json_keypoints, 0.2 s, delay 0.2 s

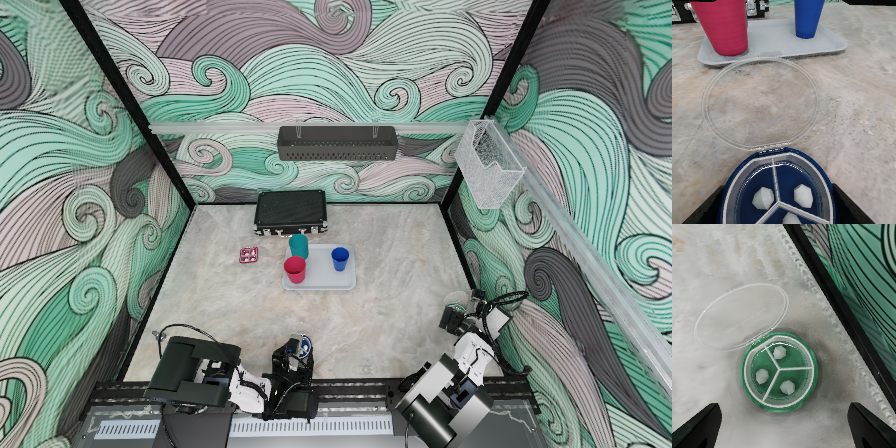R 195 -461 53, 58 -24 -78, -40 -92 -1, 92. L 127 45 12, 88 -22 -41, -24 -97 0, 73. Camera -122 -56 898, 64 -2 -77, -1 -100 1
{"right": {"points": [125.1, -431.8, 146.1, 216.9, -409.9, 53.2, 172.8, -512.3, 52.5]}, "left": {"points": [20.9, 71.5, 61.4, 115.7, 0.0, 11.7, 138.2, 90.5, 12.0]}}

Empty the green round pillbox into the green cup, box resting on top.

{"right": {"points": [147.7, -438.1, 113.8, 239.0, -412.2, 21.3, 198.9, -517.4, 20.7]}, "left": {"points": [21.1, 73.6, 60.9, 115.8, 6.5, 8.4, 136.6, 89.9, 9.7]}}
